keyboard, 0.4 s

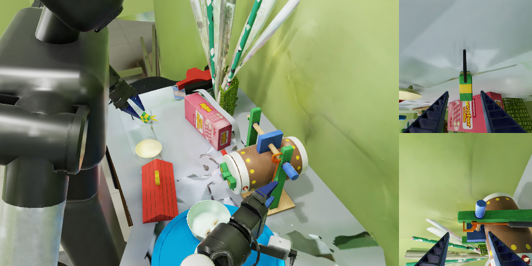R 176 608 469, 70 0 71, 0 100 0, 56. L -241 803 1022, 57 81 -15, 28 -1 96, 47. Camera 851, 0 67 75, 100 0 0

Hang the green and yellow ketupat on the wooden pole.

L> d9 f14 s3 x5
